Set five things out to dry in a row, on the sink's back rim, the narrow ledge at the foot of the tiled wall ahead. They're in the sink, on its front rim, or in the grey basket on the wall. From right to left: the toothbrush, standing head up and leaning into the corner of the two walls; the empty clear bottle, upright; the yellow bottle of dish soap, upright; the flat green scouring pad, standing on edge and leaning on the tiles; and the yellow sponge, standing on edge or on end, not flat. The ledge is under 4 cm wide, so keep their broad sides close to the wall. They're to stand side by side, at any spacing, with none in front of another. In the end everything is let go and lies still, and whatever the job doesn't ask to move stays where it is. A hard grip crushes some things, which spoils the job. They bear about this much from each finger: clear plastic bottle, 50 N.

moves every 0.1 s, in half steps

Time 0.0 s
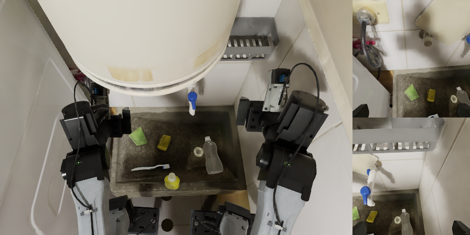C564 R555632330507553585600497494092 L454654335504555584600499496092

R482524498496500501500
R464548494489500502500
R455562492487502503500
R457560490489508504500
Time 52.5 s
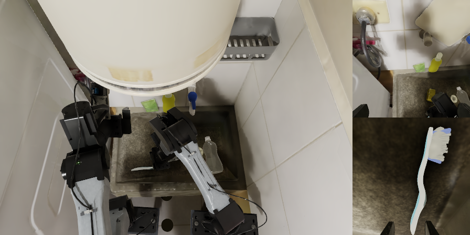C564 R476778329459591500527512404034 L454655335504555583600499496092

R500494492492506510500
R502496492492506510500
R503496497492504508500
R502496498495502505500
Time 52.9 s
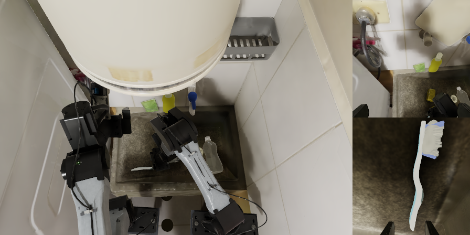C564 R475778328457590499524510403034 L454655335504555583600499496092

R502498498495502505500
hold
hold
hold
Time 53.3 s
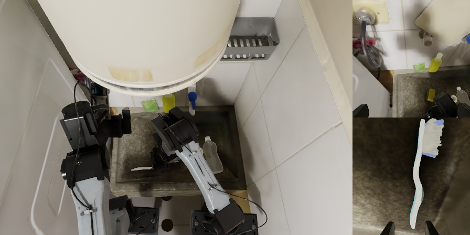C564 R476777329455589498523510403034 L454655335504555583600499496092

hold
hold
hold
hold
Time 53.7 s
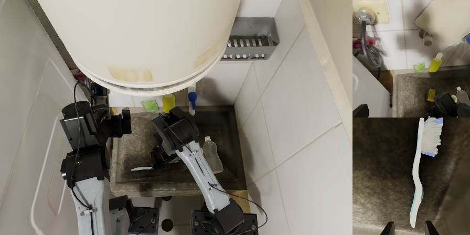C564 R475777328454589498523509403034 L454655335504555583600499496092

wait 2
R488514491495496497500
R475524484491496496500
R468524489492496498500
R465526490496496499500
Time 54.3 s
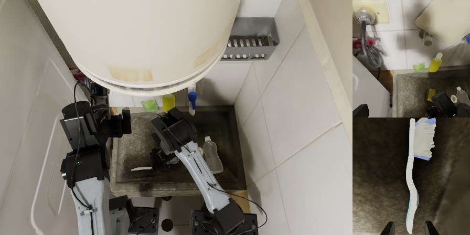C564 R474780327457590493523504403034 L454655335504555583600499496092

R467526493
R471526493
R475522492498498500500
R479520495
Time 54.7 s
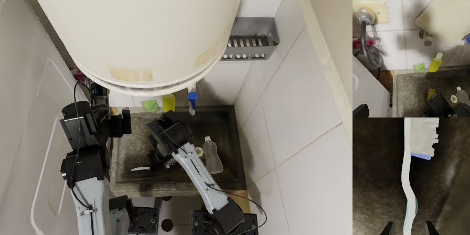C564 R472784326457590492524502403034 L454655335504555583600499496092

R478520499
R478520497
R479520493
R483516494
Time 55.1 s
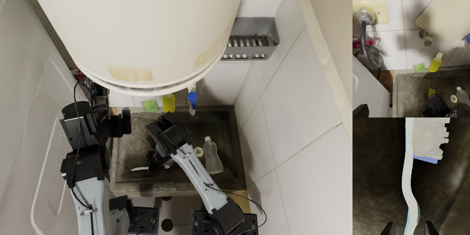C564 R470786326457590491524502403034 L454655335504555583600499496092

R484512496
R486508499
R486506499
R488506499
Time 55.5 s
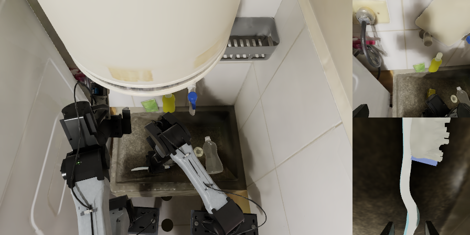C564 R470787326457590491524502403034 L454655335504555583600499496092

R488506499
R490504498
R494502499
hold
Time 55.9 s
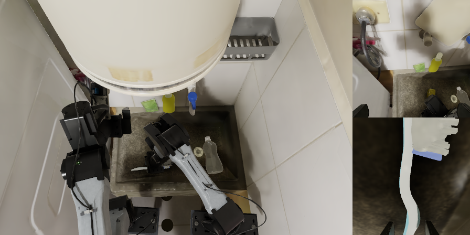C564 R469787325457590491525502403034 L454655335504555583600499496092

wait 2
R500502502502500500495
R500502502500500500495
R500502500500500500490
R500502498500500500490
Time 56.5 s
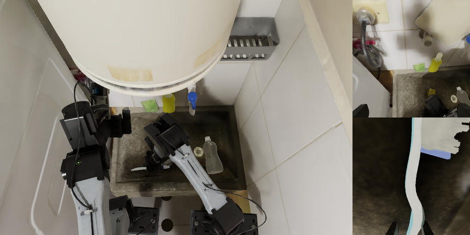C564 R468787326456590492524503403024 L454655335504555583600499496092

R503502495498500500490
R504502493498500500490
R504502493498500500491
R504502493498500500493
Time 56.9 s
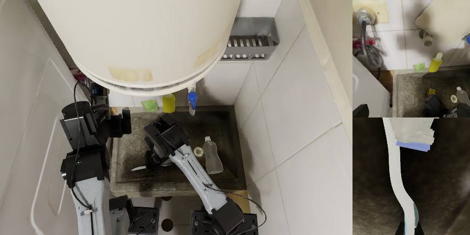C564 R468787327456590492524504403010 L454655335504555583600499496092

R506502493498500500495
R506502491498500500495
R504502491498500500495
R506502491498500500495
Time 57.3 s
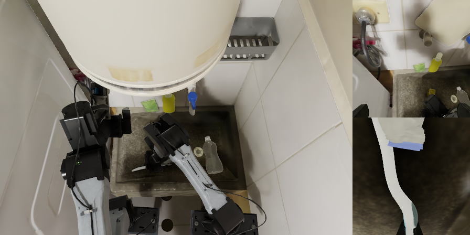C564 R468787327456590493524504403009 L454655335504555583600499496092

R506474493498500500505
R506446493
R516426512508496490500
R513408552526492483500
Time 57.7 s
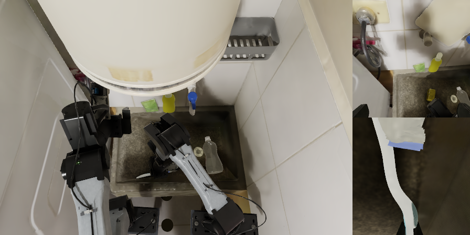C564 R474785319463592486525495403009 L454655335504555583600499496092

R519412590541488481500
R542432598546486476500
R546456578538488478500
R563468574535490473500
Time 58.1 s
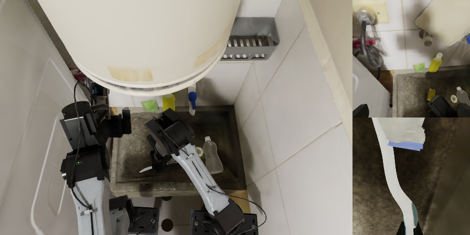C564 R479778325473596497531506405009 L454655335504555583600499496092

R572466582535492473500
R566460589536492475500
R569458593537490473500
R572460592537490471500
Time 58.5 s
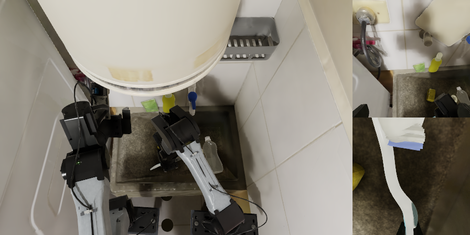C564 R491778330487599506536510407009 L454655335504555583600499496092

R570460592537490473500
R573458594537490473500
R577456595535490471500
R575456595535490471500
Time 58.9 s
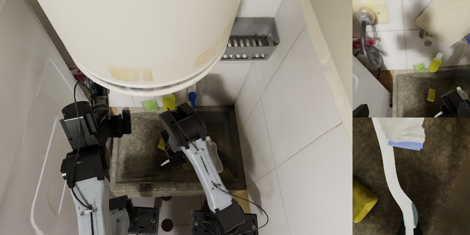C564 R502778336499599516541515410009 L454655335504555583600499496092

R577454595536490469500
R581454594536488467500
R580454590532490466500
R587454587531490464500
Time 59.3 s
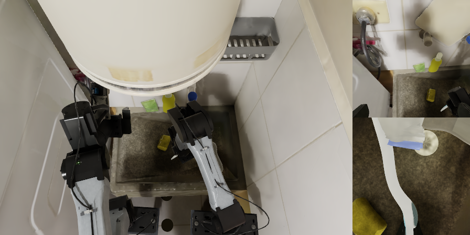C564 R513777345510596528547520414009 L454655335504555583600499496092

R590454584531490464500
R589456579529492463500
R592456572525492463500
R595458569525492461500
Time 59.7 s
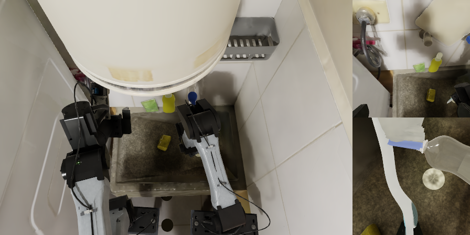C564 R524773355521589541553525419009 L454655335504555583600499496092

R595462560523494460500
R596464555520494457500
R597464551516494456500
R594464548514496458500
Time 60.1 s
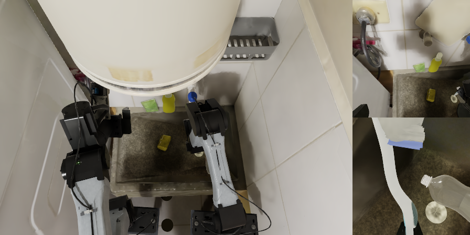C564 R535770363532579552560526424009 L454655335504555583600499496092

R592458556514498458500
R588452563516498456500
R583448570517498459500
R582444574518500457500
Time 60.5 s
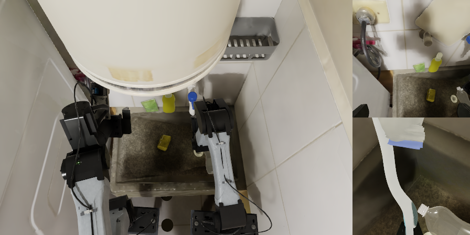C564 R546766370542569559566521428009 L454655335504555583600499496092

R582442574518500457500
R578442571516502458500
R579442569514502458500
R578442571514504458500
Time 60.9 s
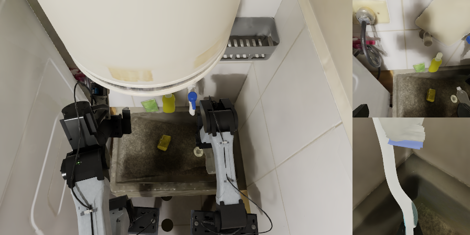C564 R554760379551556565570517431009 L454655335504555583600499496092

R573444566513504460500
R559454546509504467500
R555458539509506471500
R551462538508506475500
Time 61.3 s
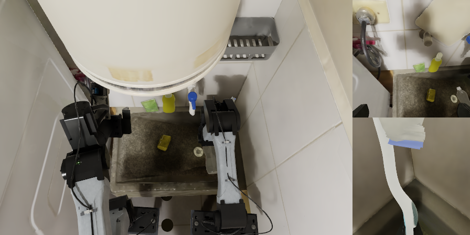C564 R560757386557545569573511432009 L454655335504555583600499496092

R550462540509506477500
R549460538509508479500
R544462532508508481500
R540464530508508483500
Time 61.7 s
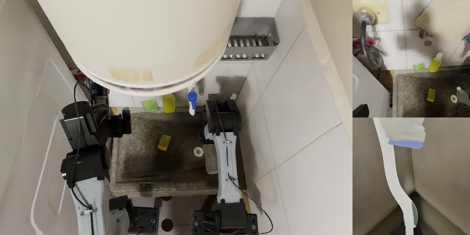C564 R563755389559540570574507433009 L454655335504555583600499496092

R541464528508508483500
R541464526507508485500
R541464526509508486500
R539466525509508488500
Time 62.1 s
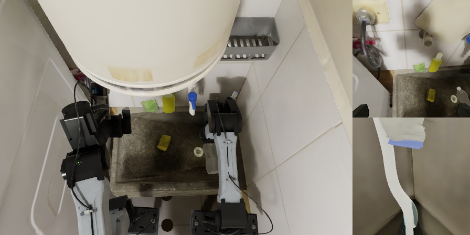C564 R565754391561536570574505433009 L454655335504555583600499496092

R534470520507508489500
R531470517506508491500
R529470515508508494500
R529470515508508494500
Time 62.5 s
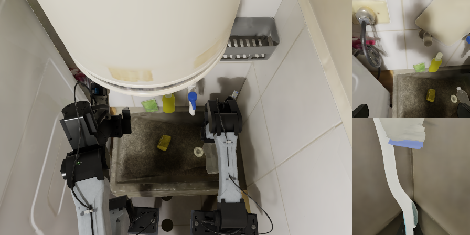C564 R565754392561536570574504433009 L454655335504555583600499496092

R528470514508508494500
R528472514508508494500
R524476512507508495500
R515482507505504497500
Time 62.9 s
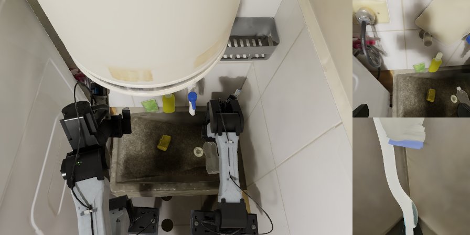C564 R569752393564532569573504431009 L454655335504555583600499496092

R505490505
R501492504
R499492506
R499494504
R499494504
R499494504
R499494504
R499494504
R499494504
R499496504
R499496504
R499496504
R500496502
R500496502
R500496502
R500496502
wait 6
R508502512498500502500
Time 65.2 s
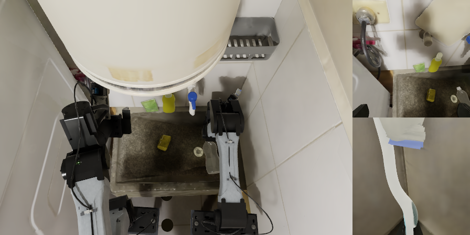C564 R569751393565532569572503431009 L454655335504555583600499496092

R514504522495500503500
R513504523
R510506521497498503500
R507512516495498503500
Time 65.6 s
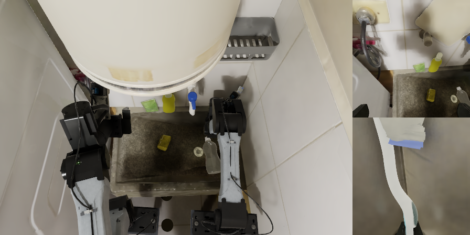C564 R572751397565534568572503431009 L454655335504555583600499496092

R505518513495498505500
R504522509
R501528504
R501528504
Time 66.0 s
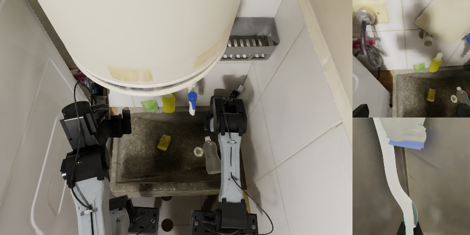C564 R572752398564535568572503430009 L454655335504555583600499496092

R503528505
R505526505
R505526503
R506526501
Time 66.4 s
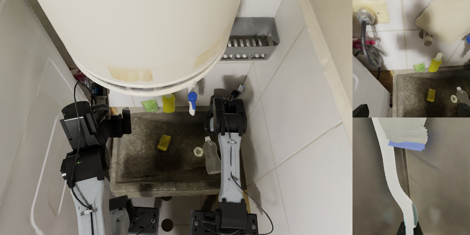C564 R572752399565535568571504430009 L454655335504555583600499496092

R504526499
R504526499
R504526499
R504526499
R503524497
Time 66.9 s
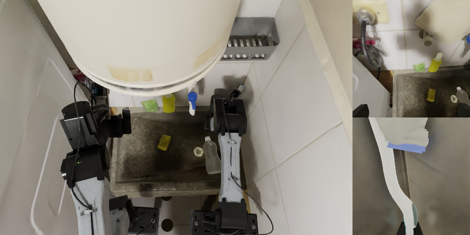C564 R573752400565534568571505430009 L454655335504555583600499496092

R499522494494498499500
R497520493494496501500
R494518492494496499500
R494516492
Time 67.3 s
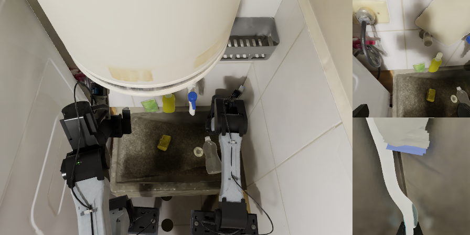C564 R574753400565535568571504430009 L454655335504555583600499496092

R494514492
R494510492
R497500497
R498496498
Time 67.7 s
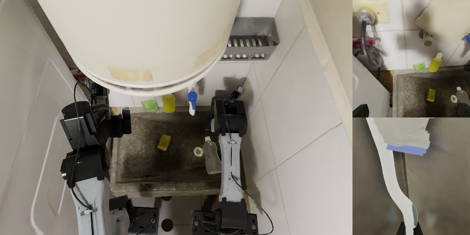C564 R573755399563536569573503431009 L454655335504555583600499496092

R498496498
R498498498
R497498497
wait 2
R501498496
R503498497
R502496498
hold
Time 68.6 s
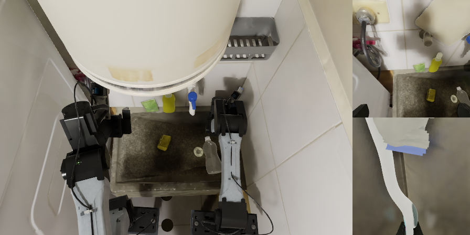C564 R573755399563536568573503431009 L454655335504555583600499496092

hold
R500496500500502500527
R498496500500502500527
R496494499500500500515
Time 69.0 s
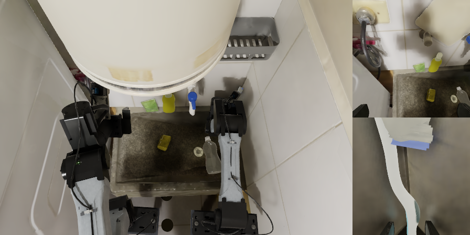C564 R573756399563536569573502432035 L454655335504555583600499496092

R496492499502498500500
R483484494
R472476490504494501500
R474474496504494501500
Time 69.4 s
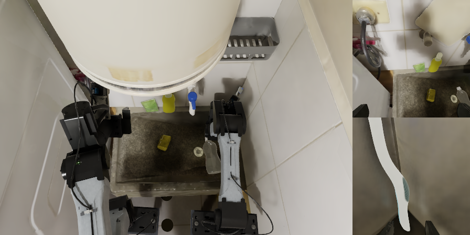C564 R571758393562539568574500432035 L454655335504555583600499496092

R476460505506494501500
R479448510508494500500
R482446508510496500500
R482452508508494502500
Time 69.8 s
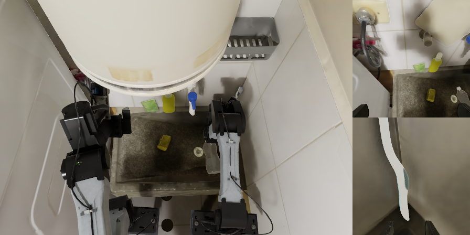C564 R569756390561539569575500434035 L454655335504555583600499496092

R482460506506494501500
R484460509508496502500
R483460511508494502500
R481460512508494502500
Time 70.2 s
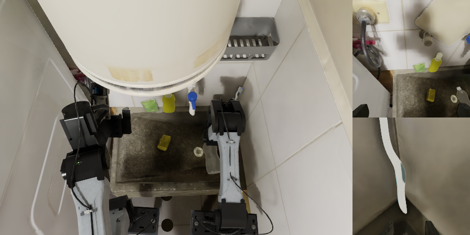C564 R568755387561540569575500434035 L454655335504555583600499496092

R484462515508494502500
R485464521508494502500
R488466524508496502500
R488466526510496502500
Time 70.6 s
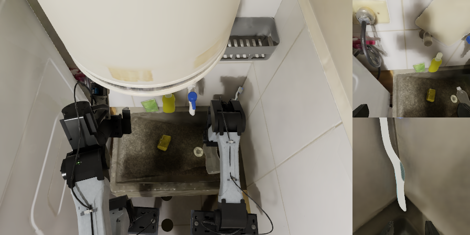C564 R567755386560540569575499434035 L454655335504555583600499496092

R488466526510496502500
R488468524508496502500
R491472523508496502500
R495482515506498501500
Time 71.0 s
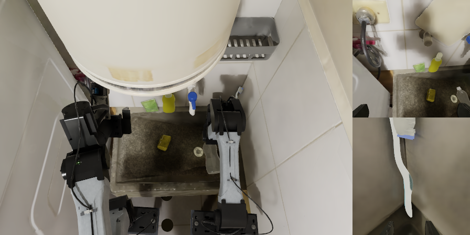C564 R566751389559538571576502435035 L454655335504555583600499496092

R497496505
hold
hold
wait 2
R488520491485494503540
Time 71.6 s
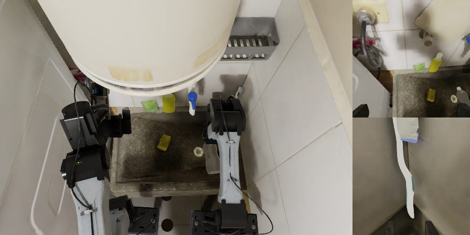C564 R566751389559538571577502436045 L454655335504555583600499496092

R476538480470488504540
R467548472462482506536
R464544469461480508519
R462544467459480507509
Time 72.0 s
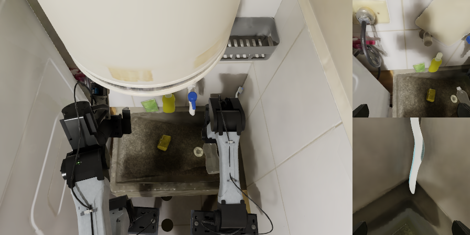C564 R561759385552555566581492443092 L454655335504555583600499496092

R462544467457480507500
R461542465457478507500
R463540465459478509500
R468538468459478509500
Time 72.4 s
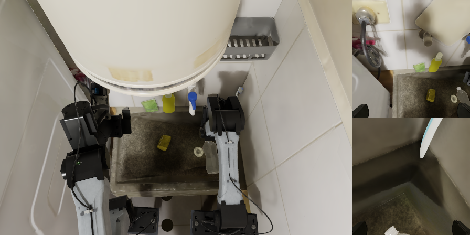C564 R556768377543574553587482455092 L454655335504555583600499496092

R470536471461478510500
R472532479463478508500
R473532482465478509500
R478532479463478510500
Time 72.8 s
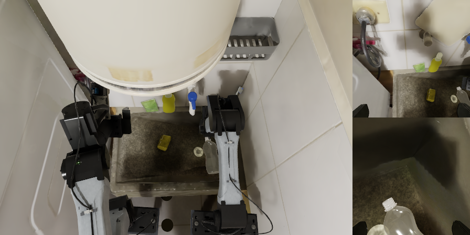C564 R552774370534587537592477468092 L454655335504555583600499496092

R480538471461478510500
R486546464459478511500
R490554455457480511500
R492566443455478510500
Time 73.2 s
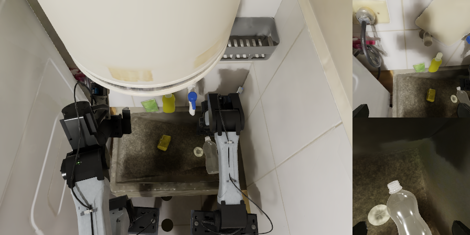C564 R548776367526594521596477483092 L454655335504555583600499496092

R495574429451478509500
R498576426448480511500
R502568435452482512500
R507554452469486509500
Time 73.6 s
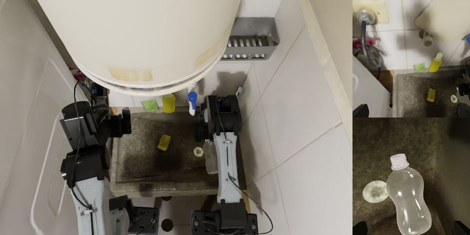C564 R546783360520598500598480498092 L454655335504555583600499496092

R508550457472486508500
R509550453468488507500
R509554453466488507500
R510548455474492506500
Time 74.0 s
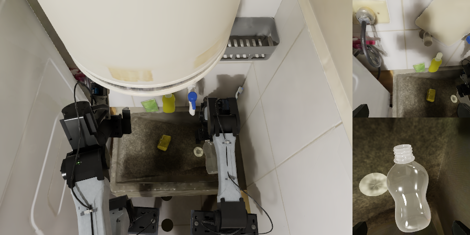C564 R546787358518598489598482506092 L454655335504555583600499496092

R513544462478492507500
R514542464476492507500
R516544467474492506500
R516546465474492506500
